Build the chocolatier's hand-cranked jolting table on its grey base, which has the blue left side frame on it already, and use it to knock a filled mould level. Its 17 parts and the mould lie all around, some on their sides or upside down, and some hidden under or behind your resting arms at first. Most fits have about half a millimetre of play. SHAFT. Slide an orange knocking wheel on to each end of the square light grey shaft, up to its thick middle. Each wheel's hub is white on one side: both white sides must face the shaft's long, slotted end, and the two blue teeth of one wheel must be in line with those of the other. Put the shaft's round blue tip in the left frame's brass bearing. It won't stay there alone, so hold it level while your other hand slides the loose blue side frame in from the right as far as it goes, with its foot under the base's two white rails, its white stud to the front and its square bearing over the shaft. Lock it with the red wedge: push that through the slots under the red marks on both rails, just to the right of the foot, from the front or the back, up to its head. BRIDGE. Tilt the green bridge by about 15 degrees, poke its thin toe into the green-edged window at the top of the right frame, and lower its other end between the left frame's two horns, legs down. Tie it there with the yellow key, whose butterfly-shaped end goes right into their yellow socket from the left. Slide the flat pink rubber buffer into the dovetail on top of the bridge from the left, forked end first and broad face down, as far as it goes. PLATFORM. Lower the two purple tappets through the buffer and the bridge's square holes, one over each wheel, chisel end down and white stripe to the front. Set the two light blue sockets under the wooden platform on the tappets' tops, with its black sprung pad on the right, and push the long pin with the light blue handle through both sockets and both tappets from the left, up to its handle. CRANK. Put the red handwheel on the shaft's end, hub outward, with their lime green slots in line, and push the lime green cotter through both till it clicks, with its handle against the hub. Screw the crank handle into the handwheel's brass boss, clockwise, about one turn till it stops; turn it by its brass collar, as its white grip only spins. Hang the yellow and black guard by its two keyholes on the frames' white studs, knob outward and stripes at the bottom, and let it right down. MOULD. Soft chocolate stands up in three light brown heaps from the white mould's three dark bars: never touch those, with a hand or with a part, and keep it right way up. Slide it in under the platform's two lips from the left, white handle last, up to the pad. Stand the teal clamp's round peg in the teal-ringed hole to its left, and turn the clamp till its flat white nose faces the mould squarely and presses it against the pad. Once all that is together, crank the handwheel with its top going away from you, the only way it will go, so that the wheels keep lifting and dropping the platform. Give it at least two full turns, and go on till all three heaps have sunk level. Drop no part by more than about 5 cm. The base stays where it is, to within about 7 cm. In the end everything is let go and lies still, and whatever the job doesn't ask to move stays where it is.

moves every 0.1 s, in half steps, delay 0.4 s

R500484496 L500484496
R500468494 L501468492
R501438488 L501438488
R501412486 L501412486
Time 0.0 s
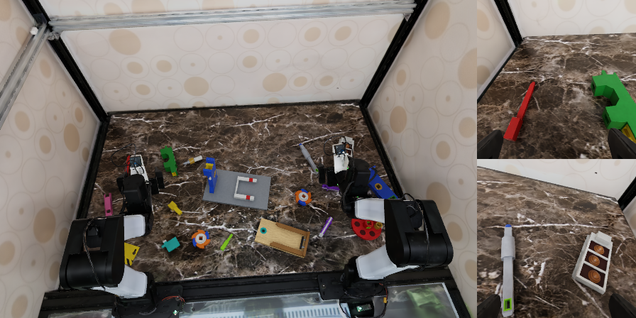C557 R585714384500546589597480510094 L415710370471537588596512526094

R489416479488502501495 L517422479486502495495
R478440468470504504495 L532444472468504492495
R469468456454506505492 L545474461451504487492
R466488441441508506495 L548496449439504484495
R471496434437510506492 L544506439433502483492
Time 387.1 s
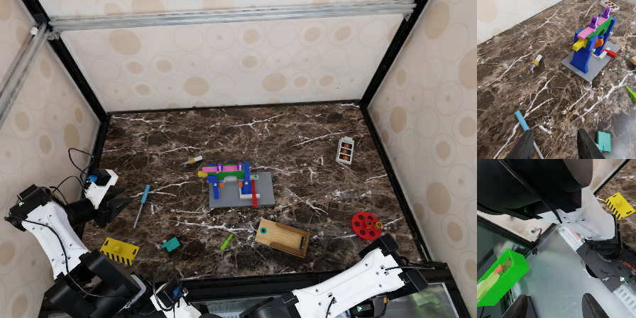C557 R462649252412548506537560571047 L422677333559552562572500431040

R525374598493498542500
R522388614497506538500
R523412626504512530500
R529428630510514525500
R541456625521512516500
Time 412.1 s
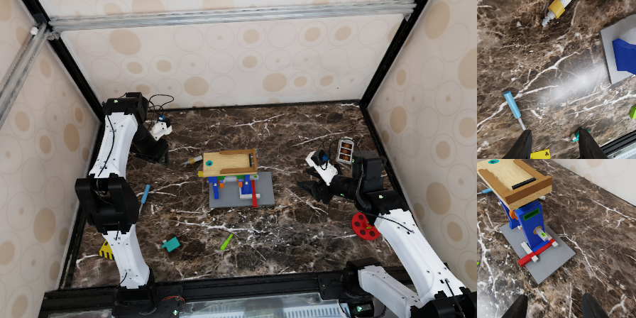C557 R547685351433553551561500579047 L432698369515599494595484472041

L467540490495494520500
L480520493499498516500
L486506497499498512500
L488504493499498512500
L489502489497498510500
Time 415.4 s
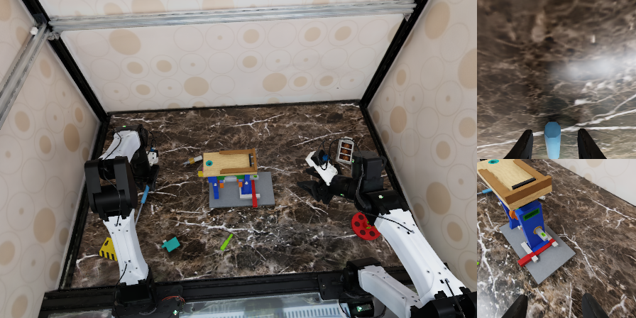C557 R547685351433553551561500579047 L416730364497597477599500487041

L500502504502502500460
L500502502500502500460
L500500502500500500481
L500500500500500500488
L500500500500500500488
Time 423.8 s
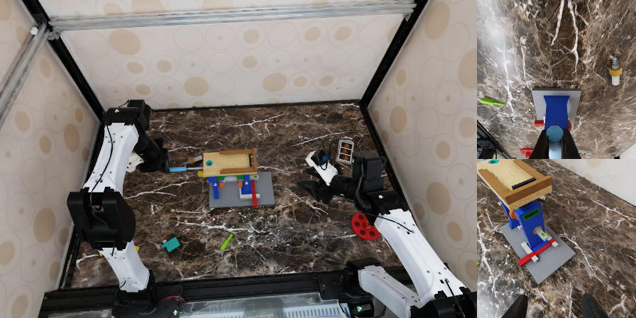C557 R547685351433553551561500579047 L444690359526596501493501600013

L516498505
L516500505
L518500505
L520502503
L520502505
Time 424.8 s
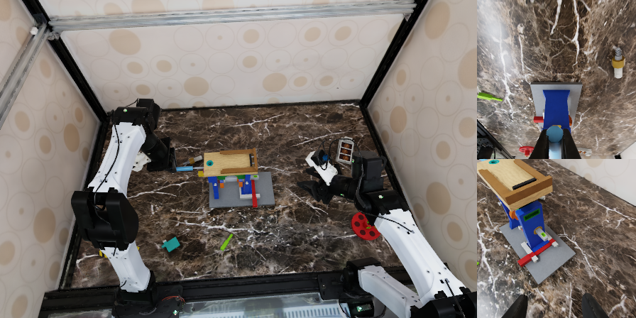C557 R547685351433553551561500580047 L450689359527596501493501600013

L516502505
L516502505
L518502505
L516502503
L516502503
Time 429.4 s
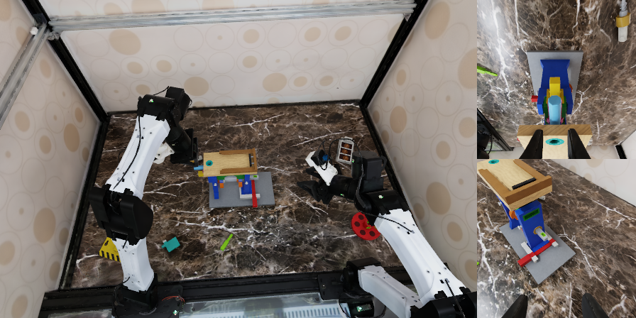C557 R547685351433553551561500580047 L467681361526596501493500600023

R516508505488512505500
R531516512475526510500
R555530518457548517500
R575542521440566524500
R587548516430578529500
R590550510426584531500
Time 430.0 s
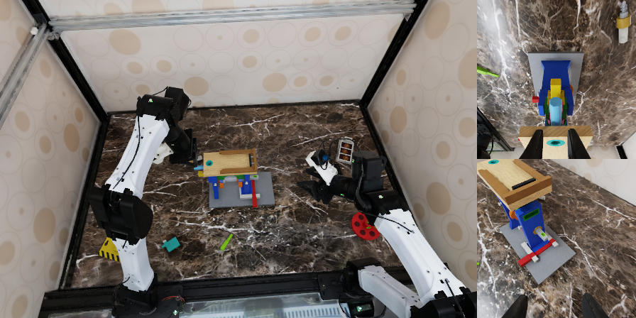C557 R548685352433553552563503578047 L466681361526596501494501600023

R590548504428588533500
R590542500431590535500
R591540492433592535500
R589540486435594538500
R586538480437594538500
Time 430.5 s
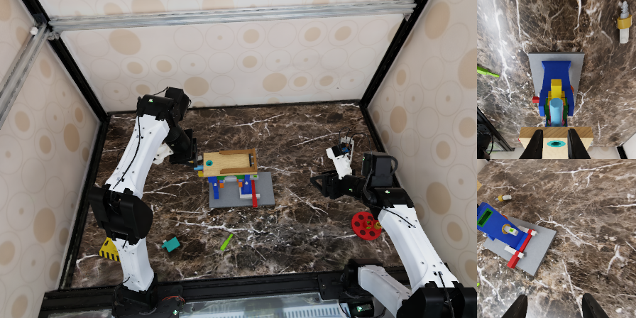C557 R565694355450566556587541529047 L466681361526596501494501600023

R584538474439596538500
R582536468441598538495
R579534463443598536495
R575532457443600536500
R571532453445600536500
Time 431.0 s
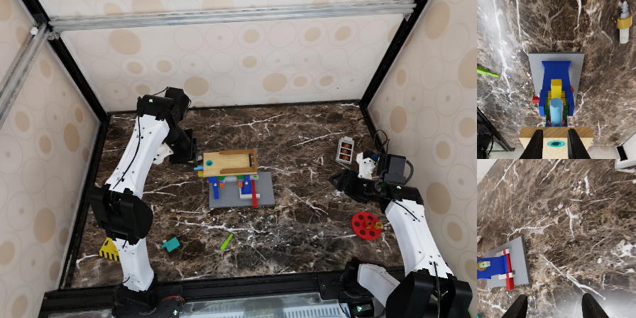C557 R579701353464576554575558468047 L466681361526596501494501600023

R570530447447602536500
R566530440447602534500
R559528436447602534500
R555526434449604535500
R549524427449604535500
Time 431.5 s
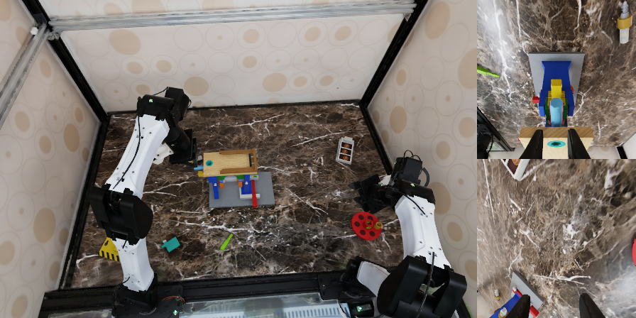C557 R594707347477586546526551418042 L466681361526596501494501600023

R545522423450606533500
R538520420450606533500
R532518420450606533500
R516530437460580525500
R503540456469554518500
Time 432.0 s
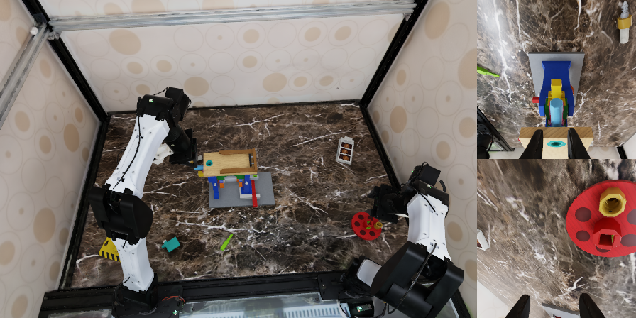C557 R605711338483592535461526412042 L466681361526596501494501600023

R494534470479530511500
R494526474483518507500
R498514478488512503500
R497512480488508503500
R496512478488506503500
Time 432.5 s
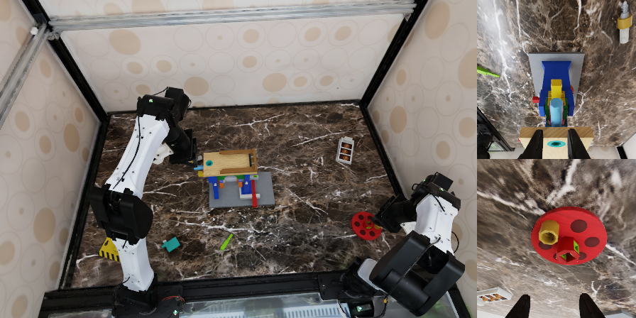C557 R609715331483595525424504435042 L466681361526596501494501600023

R496512478488504503500
R493510479490502503500
R493508481490502503500
R495504486494502504500
R497502490
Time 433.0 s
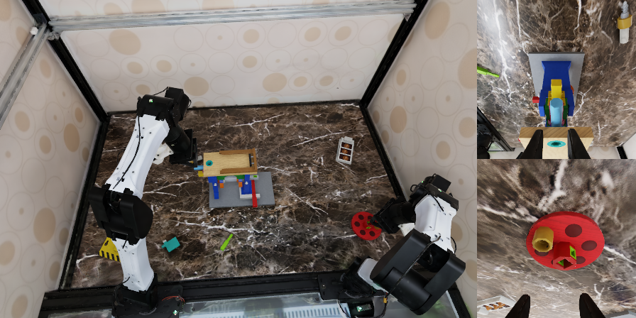C557 R609716331484596524422503438042 L466681361526596501494501600023

R496500496
R496500498
hold
hold
hold
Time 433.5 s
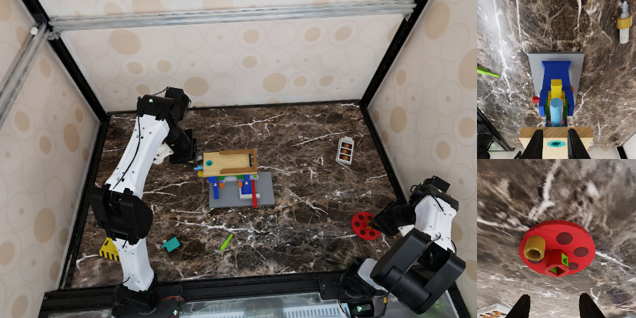C557 R609717328483596521421499439042 L466681361526596501494501600023

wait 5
R497520508
R495540512500498498500
R497550516
R500548522
R508536525504502496500
R510528523504502494500
R509520519504502494500
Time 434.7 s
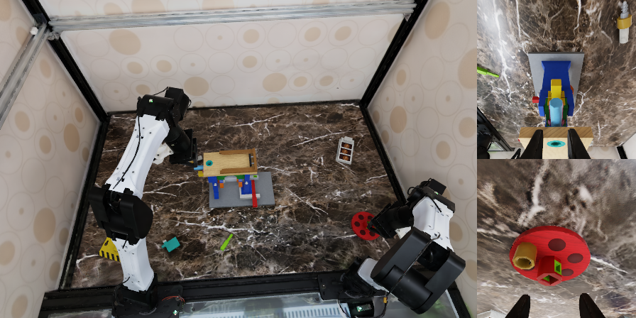C557 R606722327481596518421496438042 L466681361526596501494501600023

R505518514
R507510513
R509506511
R507504509
R506504506
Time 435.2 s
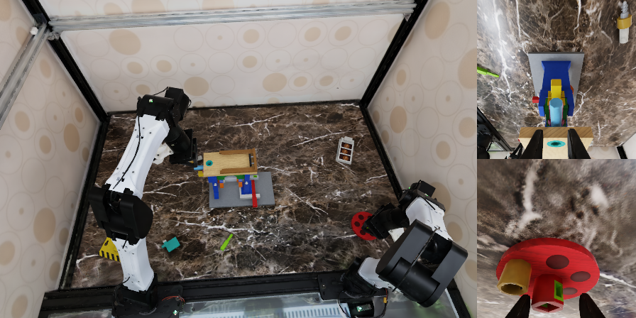C557 R606727329482596520421498439042 L466681361526596501494501600023

R506504506
R506504506
R504504504500500498460
R504502504500500500460
R502500502500500500475
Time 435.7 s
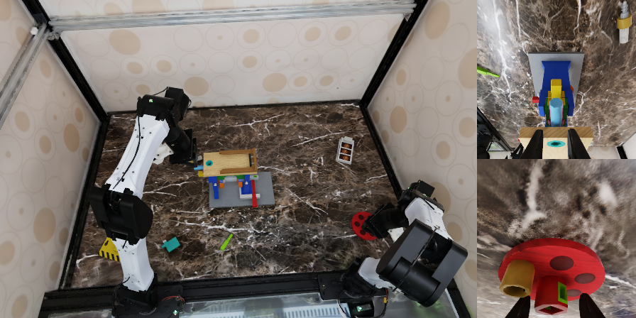C557 R607727330483596520421499439042 L466681361526596501494501600023

R502500502500500500475
R500500502500500500475
R500492502
R500484500
R500468500
R500452502
R502440502
R498436500
R494452494
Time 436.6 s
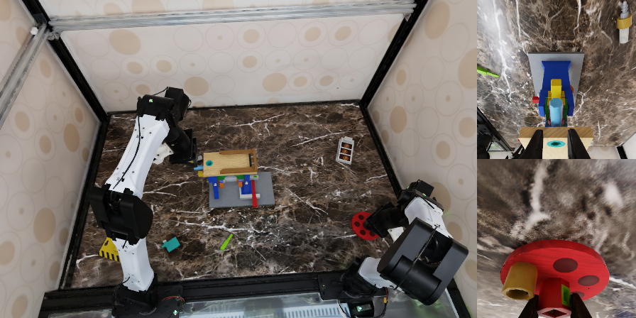C557 R607727330483597520421498439026 L466681361526596501494501600023

R493470491
R493482491
R496484496
R498484498
R500484500
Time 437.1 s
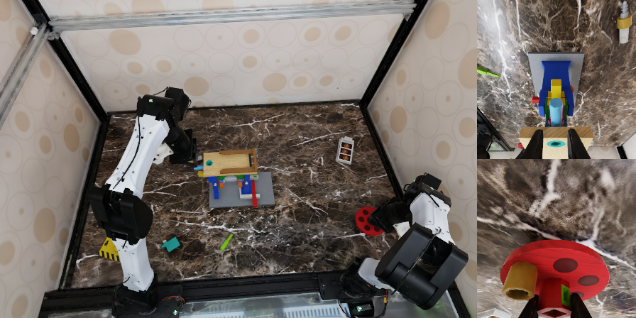C557 R608720331483597520421499439026 L466681361526596501494501600023

R500486502
R500490500
R500496500
hold
hold
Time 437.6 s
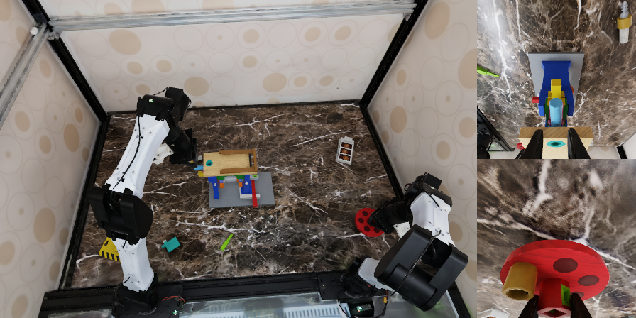C557 R607718331483597520421499439026 L466681361526596501494501600023

hold
R497500518508484499490 L496498500506510496500
R494500534516468497490 L492496499511520493500
R488500557529444492490 L480492499523538488500
R482502579539426489490 L476480498537554483500
R480500587545418487490 L472472498552570480500
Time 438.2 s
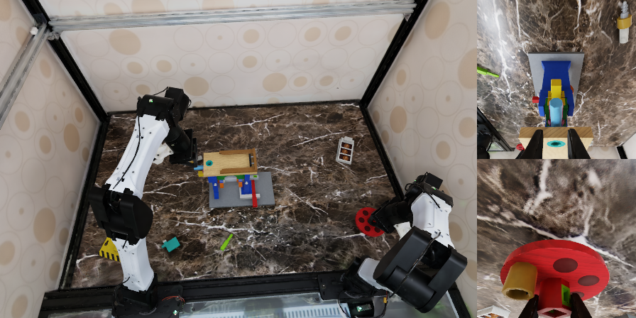C557 R607718330483597520421499439026 L466682361526596501494501600023

R478498589549416485490 L476470500562582480500
R478496585549418483490 L478472502569588483500
R474494582549420483490 L478478502575592485500
R472494578549424483490 L478480500583594492500
R471492576549426483490 L480478501588594496500
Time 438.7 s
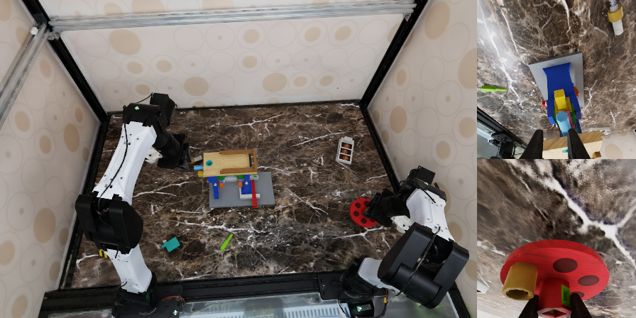C557 R603718340478593528450514414026 L459682358534594508522484596023

R469490572549428483490 L484476501594592503500
R465488570549428483490 L484476503596590507500
R463486568551430482490 L486478501599588513500
R461486567553430482490 L486480499601586517500
R459484567555430482490 L488480497603582521500
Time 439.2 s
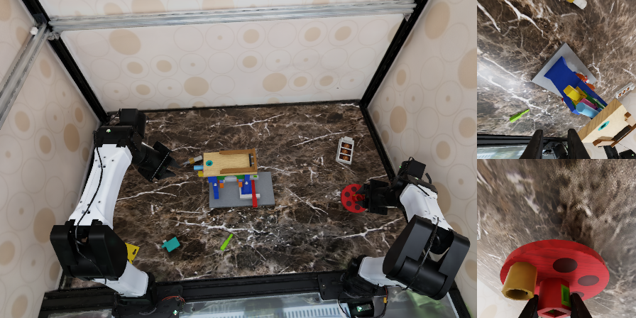C557 R597718351470587539493538408026 L451682354546586524562450561023

R457486563555430482490 L488480497604580525500
R456486561558430480490 L490480495606578531500
R454484561560430480490 L490482493608574536500
R450484557560430480490 L493484491607572542500
R448486555562430480490 L495484490609568546500
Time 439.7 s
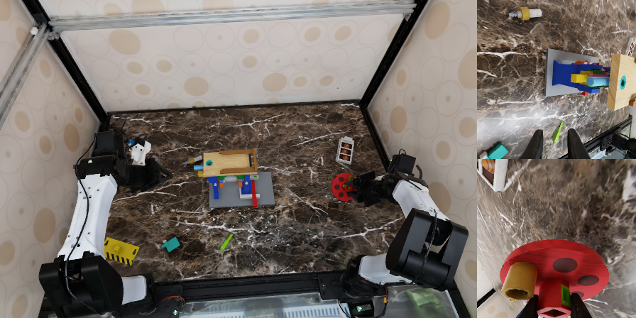C557 R590717360461580545532558425026 L446684348553574541581442499023

R446486550564430480490 L498480496593558541500
R446486550566430481490 L502476502578548534500
R445486546568432481490 L505472512557534522500
R443486542567432483490 L507474513539522511500
R441486538569432483490 L507476511526514504500
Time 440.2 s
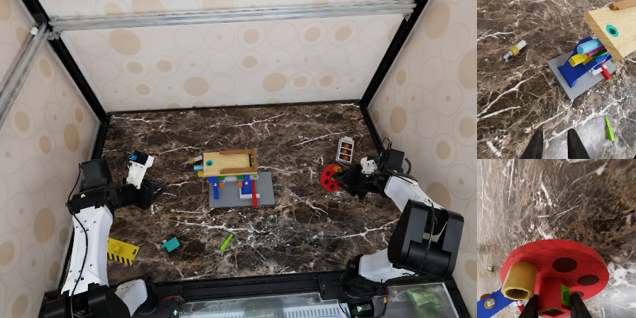C557 R582716367451572549562568461026 L442687343556561556581477445023

R439488534569434483490 L505476510520510501500
R438486530573434483490 L505478508516508499500
R436484526575434485490 L505478508514508499500
R434486519577434485490 L506480506512506497500
R433490513577434485490 L504486504508504499500
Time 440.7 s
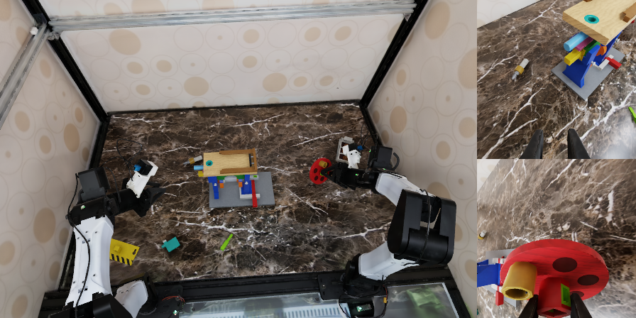C557 R572716373440563548576565509026 L442686343557556560575496434023

R429490507579434487490 L502490504
R430490503581434488490 L502494502
R428492497585434490490
R426492493587432490490
R425492485591432492490
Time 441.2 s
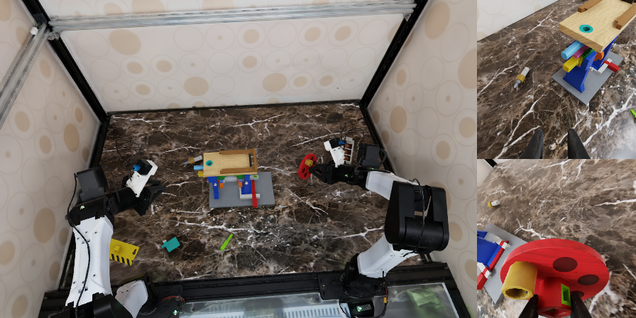C557 R561715377428553546569544558026 L443684344559552562572499431023

R425490481593432492490
R429488477594436497490
R432488471592438498490
R438492468588444502490
R444492466582448504490
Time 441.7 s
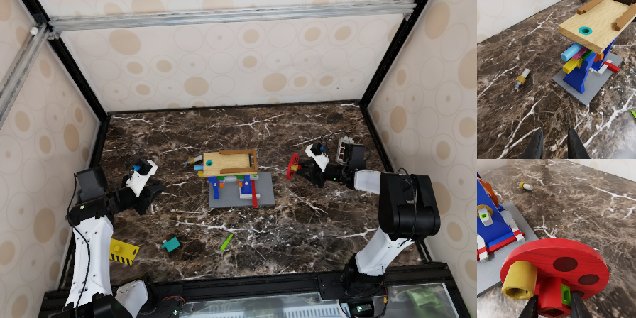C557 R549715376416541537542504591026 L443684344559552562572500431023

R448494464576452505490
R452494463574452507490
R447496462566458507490
R445498462558464508490
R448498470541474509490
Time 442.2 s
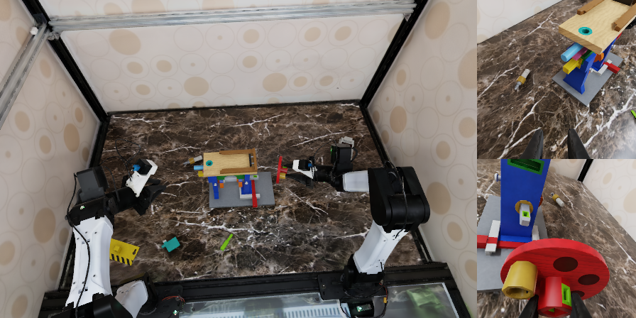C557 R537714373408529525512460591026 L443684344559551562572500431023

R458498475526482508490
R475500484516488507490
R489500487510492507490
R497504488504496504490
R499506488502496504490
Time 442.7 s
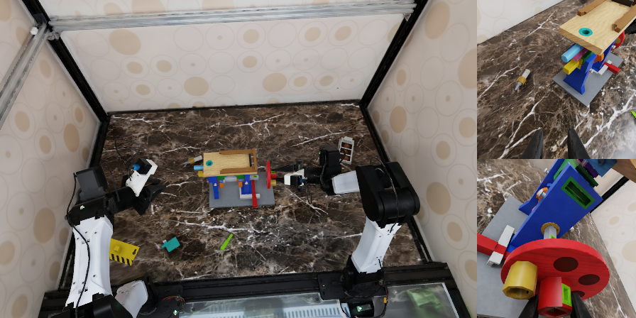C557 R527713369404523515497435576026 L443683344559551562572500431023

R499508486500496504490
R499508486500496504490
R499508488500496504490
R499504490
R498498494
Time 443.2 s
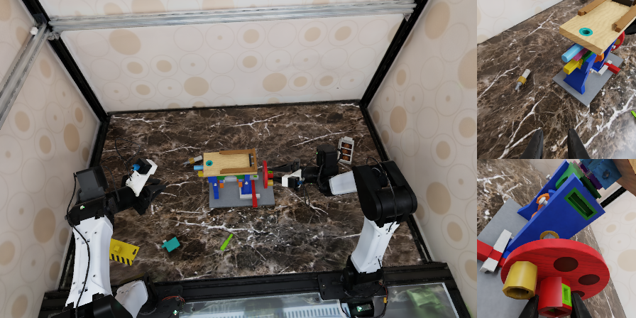C557 R526712369403521515497432573026 L443684344559552562573500431023

R498498496
hold
hold
hold
hold
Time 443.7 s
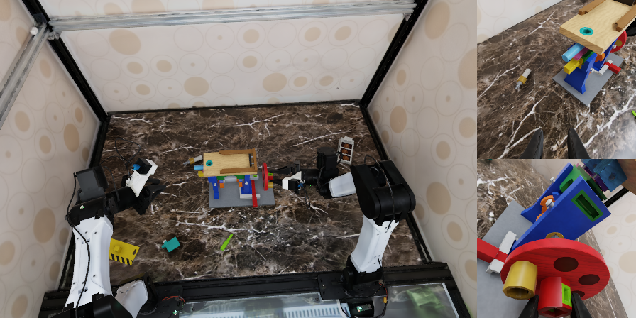C557 R526713368403519514497432573026 L443684344559552562573500431023

R496502500
R492502499498498500490
R490502499
R490500501
R488498503
R488496505
R491498507
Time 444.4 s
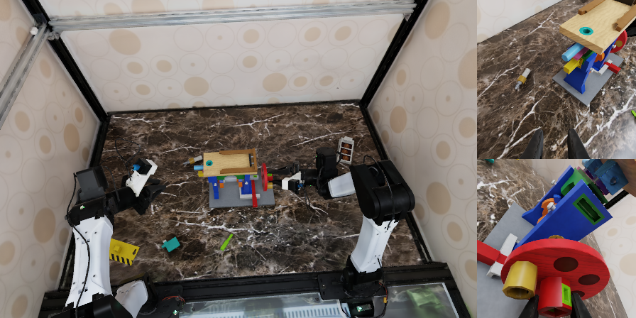C557 R525713367403519512496433574026 L443684344559552562573500431023

R493498510
R497498512
R497498512
R499498512502506498490
R499500512502506498490
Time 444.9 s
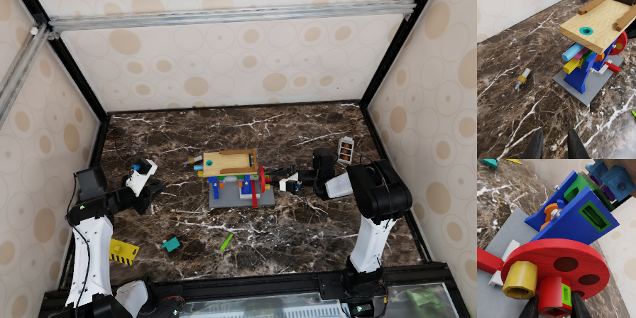C557 R523713366402519510495433574026 L443684344559552562573500431023

R499500512502506498490
R501502512502506496490
R501502510
R501500508
R500500504
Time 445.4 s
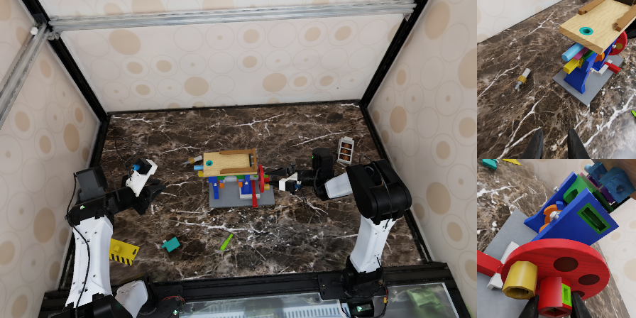C557 R522713366402518511496433574026 L443684344559552562573500431023

hold
hold
R500496500
R500494500
R500494502
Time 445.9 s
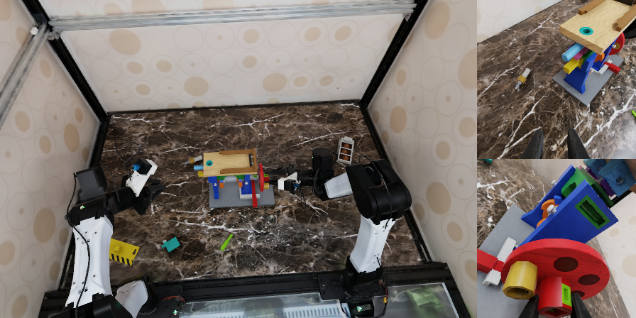C557 R522714367403520513496433574026 L443684344559552562573500431023

R500492502
R500492502
R500494502
R500494500
R500494500
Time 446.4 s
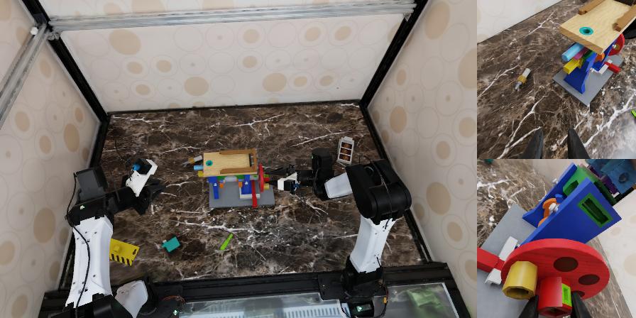C557 R522714367403520513496433575026 L443684344559552562573500431023

R500494500
R500494500
R500496500
R500496500
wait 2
R496496500
R494496500
R490496499
R488498499
R484500501
R482500503
R482502503
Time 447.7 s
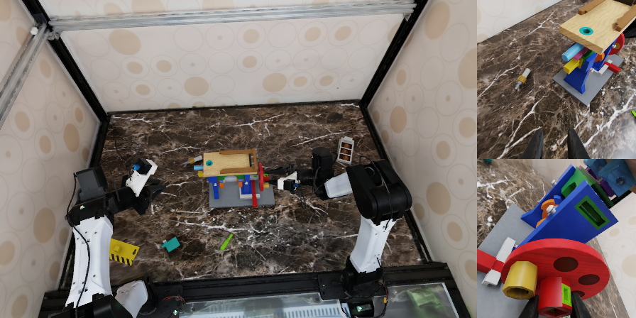C557 R522713367403520512496433574026 L443684344559552562573500431023

R480504501
R478502500
R480502501
R480502501
R478502500
